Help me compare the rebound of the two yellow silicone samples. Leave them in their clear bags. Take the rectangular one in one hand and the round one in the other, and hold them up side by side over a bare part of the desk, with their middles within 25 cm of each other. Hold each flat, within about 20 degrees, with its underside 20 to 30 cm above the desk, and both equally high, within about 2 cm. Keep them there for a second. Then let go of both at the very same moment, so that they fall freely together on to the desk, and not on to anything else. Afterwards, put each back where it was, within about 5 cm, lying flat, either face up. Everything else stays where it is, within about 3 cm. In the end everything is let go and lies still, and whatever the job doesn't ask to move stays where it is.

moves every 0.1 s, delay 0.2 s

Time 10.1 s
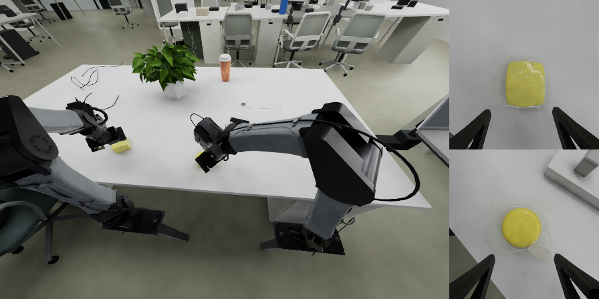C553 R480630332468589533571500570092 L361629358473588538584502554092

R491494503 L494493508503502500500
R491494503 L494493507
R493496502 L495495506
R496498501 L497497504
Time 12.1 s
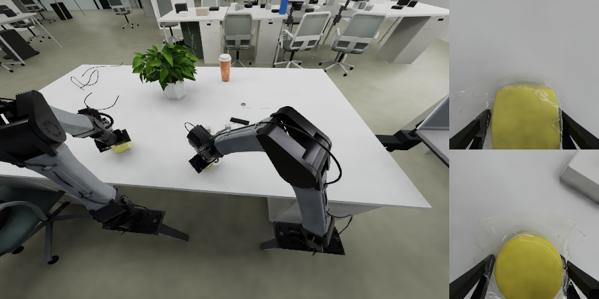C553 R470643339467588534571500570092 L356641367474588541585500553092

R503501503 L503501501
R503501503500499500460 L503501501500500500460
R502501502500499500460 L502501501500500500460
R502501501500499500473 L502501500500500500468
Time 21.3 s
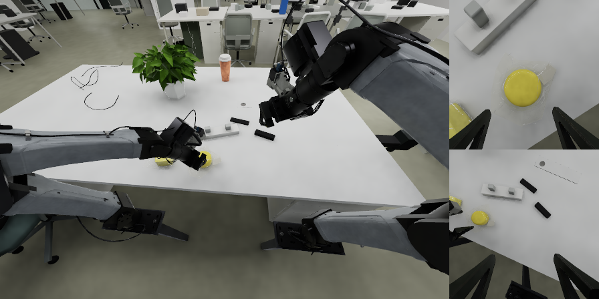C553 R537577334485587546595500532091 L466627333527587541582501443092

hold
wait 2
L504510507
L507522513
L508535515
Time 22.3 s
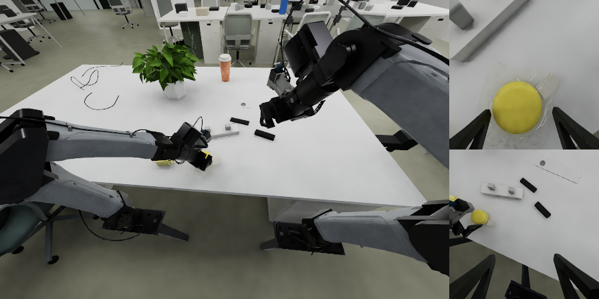C553 R538578334485588546595499532091 L472636338530586541581500441092

L495510505498498502500
L495507503498498502500
L495505504
L495505504
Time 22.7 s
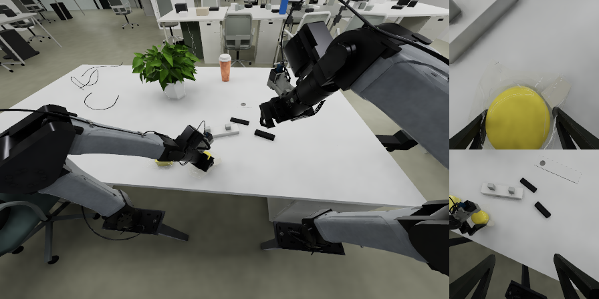C553 R538578334485588546595499532091 L472640339529586541581500441092

L496505504
L497503503499499501460
L499500503500499500460
L500498502500499500474
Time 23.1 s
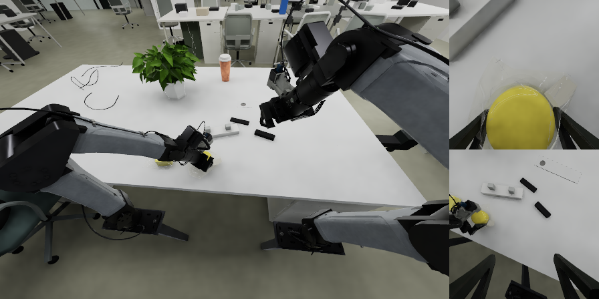C553 R538578334485588546595499532091 L471642339528587540581501442072

L501499502500500500476
L501498502500500500476
L501498502501500500476
L501485503
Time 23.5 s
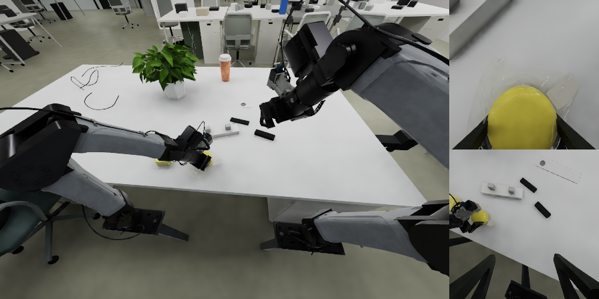C553 R538578334485588546595499532091 L471642340527588540582501442071

L500472503
L491451511502497498490
L485432520505494496490
L471433535507489494490
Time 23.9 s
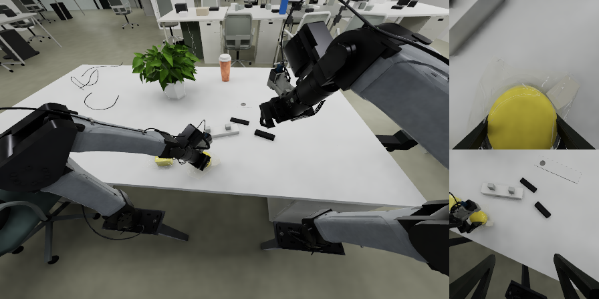C553 R538578334485588546595499532091 L468639338522591535582502443071

L459445542507487495490
L445469544504484497490
L442483543503484498490
L442488543503484498490
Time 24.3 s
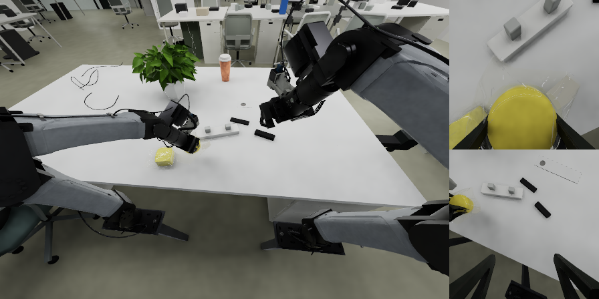C553 R538578334485588546595499532091 L453623352518589542591501459071

L442493542502483499490
L441497542501483499490
L441498543501484499490
L443506543502486500490
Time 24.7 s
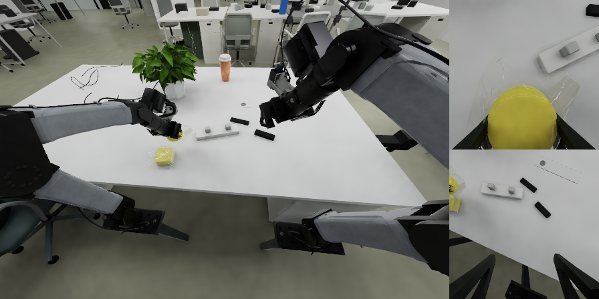C553 R538578334485588546595499532091 L434620365509588547598501479071

L446514542502487500490
L458528533501491500490
L469537525501494499490
L484538515
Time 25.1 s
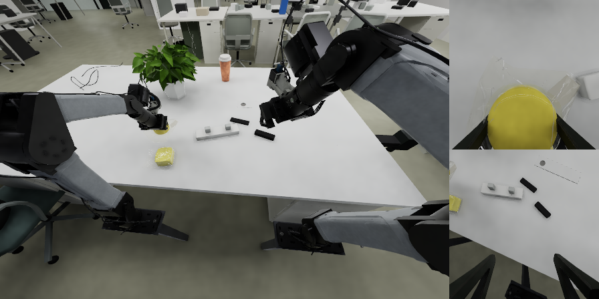C553 R538578334485588546595499532091 L411626380499588548600501500071

L493537507
L499533498
L502531493498502500490
L502521492
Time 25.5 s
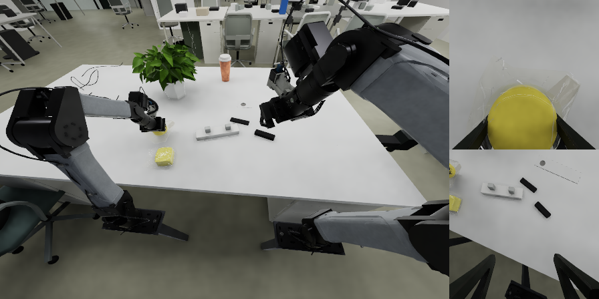C553 R538578334485588546595499532091 L406637386498586550600501503071

L502513493
L502508494
L502507494
L502507494
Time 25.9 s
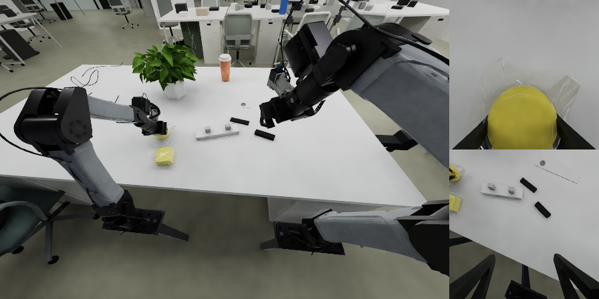C553 R538578334485588546595499532091 L406640386498587550600501502071

L502507494
L502505495
L502503497
L501501499
hold
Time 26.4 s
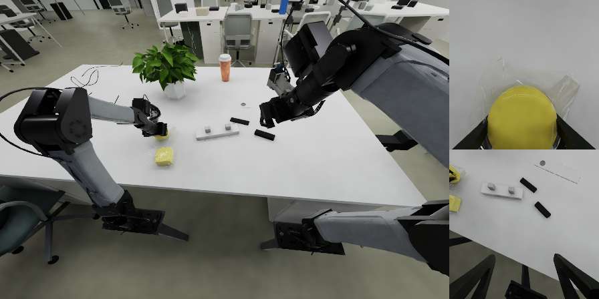C553 R538578334485588546595499532091 L407642384498587549600501502071

hold
hold
L501499500500500500522
L501498500500500500522
L501487494500500500517
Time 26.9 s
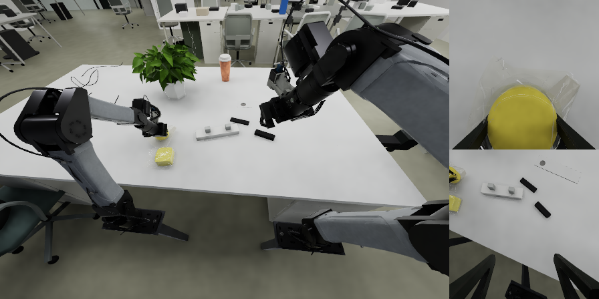C553 R538578334485588546595499532091 L407642384498587549600501502073

L500476487
L501454477
L501433474504500500500
L507432464506498500500
